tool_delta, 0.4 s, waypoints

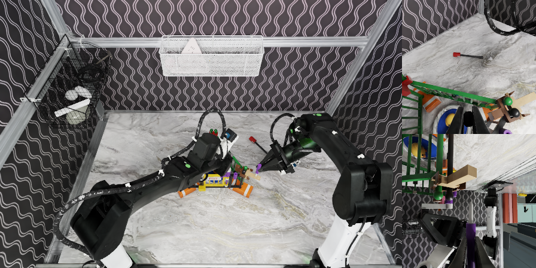R 192 680 410, -84 50 -22, 26 1 -97, 10. L 94 701 476, 62 53 58, 68 1 -73, 12. Camera 891, -1 78 63, 100 1 0

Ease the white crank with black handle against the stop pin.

R500500500500500500490 L504514508499500501489
